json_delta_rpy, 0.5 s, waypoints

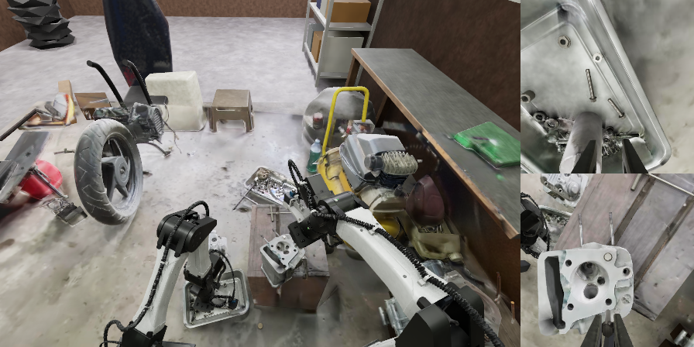R 290 -100 488, 24 26 -93, 57 -82 -9, 10. L 202 184 103, -6 -7 -100, -98 17 4, 21. Camera -84 -14 1118, 70 5 -71, 8 -100 1

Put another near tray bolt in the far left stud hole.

{"right": {"position": {"x": 1.2, "y": 0.9, "z": 0.4}, "rotation": {"roll": 0.1, "pitch": -0.2, "yaw": 0.0}, "grip": 0.06}, "left": {"position": {"x": 18.2, "y": -24.6, "z": -36.4}, "rotation": {"roll": -0.9, "pitch": -3.8, "yaw": -3.4}}}
